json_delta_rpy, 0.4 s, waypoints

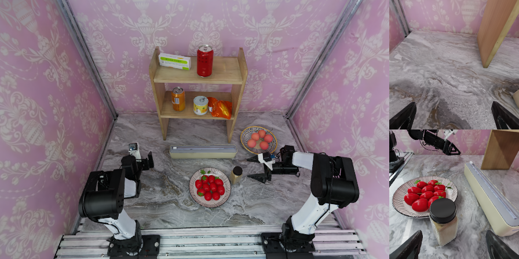R 285 -196 111, 17 95 -27, 99 -16 5, 79. L 385 333 81, 93 3 -36, 5 -100 5, 94. Camera -135 73 885, 65 -1 -76, -2 -100 0

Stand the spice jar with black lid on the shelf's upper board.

{"right": {"position": {"x": -16.1, "y": -3.7, "z": -10.0}, "rotation": {"roll": 1.7, "pitch": 3.2, "yaw": 2.2}}, "left": {"position": {"x": 0.1, "y": 0.0, "z": 0.1}}}
